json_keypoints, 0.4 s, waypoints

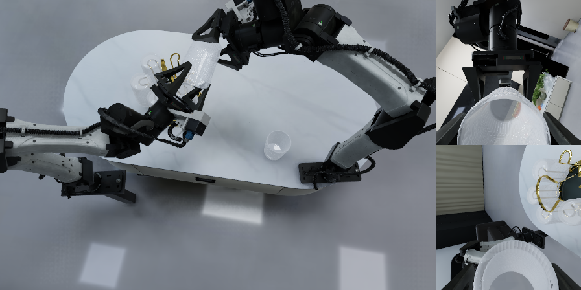R 219 -12 384, 21 86 -46, -3 -47 -88, 75. L 147 13 371, 59 -73 34, -2 -43 -90, 78. Camera -196 -29 854, 35 0 -94, -4 -100 -2
{"right": {"points": [193.5, -115.1, 439.1, 220.2, 10.5, 425.9, 217.6, -33.7, 341.9]}, "left": {"points": [76.0, 100.7, 329.7, 145.7, -8.5, 326.7, 147.4, 33.9, 414.7]}}

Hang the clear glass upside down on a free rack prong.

{"right": {"points": [190.7, -111.9, 436.3, 216.7, 9.8, 416.7, 214.8, -24.9, 348.4]}, "left": {"points": [75.6, 100.2, 328.9, 145.1, -7.6, 328.4, 147.0, 31.5, 410.3]}}
